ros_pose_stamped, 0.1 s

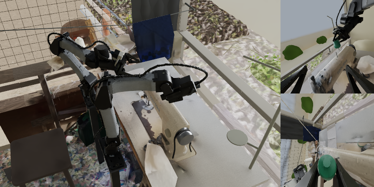R 337 -211 315, 52 67 -53, 3 -63 -78, 38. L 213 -9 325, 72 -69 9, -64 -70 -30, 93. Camera -159 -1008 1100, 28 69 -66, 93 -37 0
right_pose: {position: {x: 0.3372, y: -0.2110, z: 0.3146}, orientation: {x: -0.867, y: 0.105, z: -0.249, w: 0.418}}
right_gripper: {position: 0.0376}
left_pose: {position: {x: 0.2130, y: -0.0086, z: 0.3251}, orientation: {x: 0.578, y: -0.346, z: 0.719, w: 0.168}}
left_gripper: {position: 0.0926}

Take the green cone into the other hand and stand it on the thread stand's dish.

right_pose: {position: {x: 0.3587, y: -0.2448, z: 0.3009}, orientation: {x: -0.884, y: 0.084, z: -0.268, w: 0.373}}
right_gripper: {position: 0.0326}
left_pose: {position: {x: 0.2133, y: -0.0085, z: 0.3244}, orientation: {x: 0.578, y: -0.348, z: 0.719, w: 0.167}}
left_gripper: {position: 0.0932}
